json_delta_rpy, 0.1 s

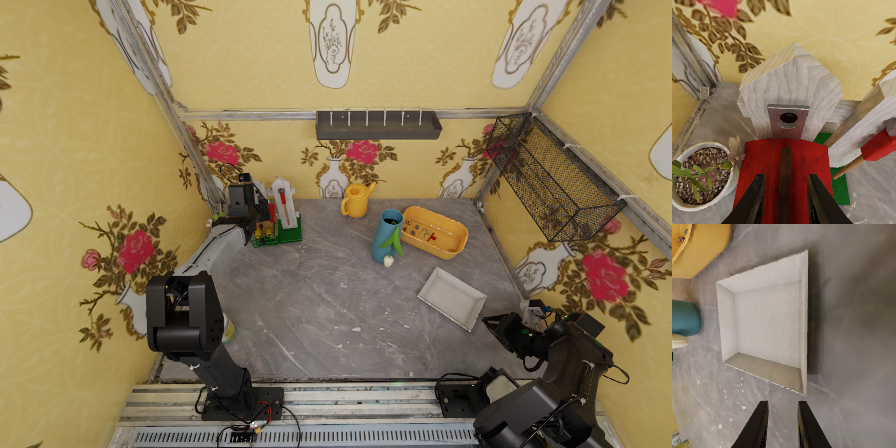R 168 -364 88, 60 26 -75, -52 -59 -62, 20. L 522 322 206, 83 12 -55, 16 -99 3, 29. Camera -59 61 802, 64 0 -77, -1 -100 -1

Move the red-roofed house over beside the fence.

{"right": {"grip": 0.23}, "left": {"position": {"x": -8.8, "y": -1.0, "z": 4.9}, "rotation": {"roll": 0.1, "pitch": -0.5, "yaw": -0.4}}}
